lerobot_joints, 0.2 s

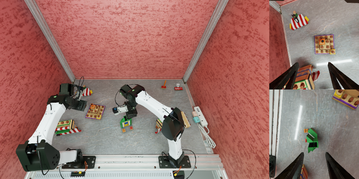R joints 44 112 106 -77 -13 -61, 261 -2 150, -7 24 -97, 96 28 0, 56. L joints 4 76 70 -57 -1 17, 315 328 191, 46 4 -89, -20 -97 -15, 76. Camera -122 -36 893, 63 -1 -77, -1 -100 1
{"right_j1.pos": 43.5, "right_j2.pos": 112.1, "right_j3.pos": 105.6, "right_j4.pos": -76.6, "right_j5.pos": -12.7, "right_j6.pos": -61.5, "right_grip.pos": 60, "left_j1.pos": 3.7, "left_j2.pos": 76.0, "left_j3.pos": 70.3, "left_j4.pos": -57.2, "left_j5.pos": -0.7, "left_j6.pos": 17.4, "left_grip.pos": 83}

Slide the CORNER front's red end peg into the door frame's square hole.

{"right_j1.pos": 41.2, "right_j2.pos": 104.4, "right_j3.pos": 104.3, "right_j4.pos": -79.6, "right_j5.pos": -11.0, "right_j6.pos": -56.9, "right_grip.pos": 61, "left_j1.pos": 5.8, "left_j2.pos": 76.7, "left_j3.pos": 72.3, "left_j4.pos": -61.3, "left_j5.pos": -1.4, "left_j6.pos": 27.7, "left_grip.pos": 72}
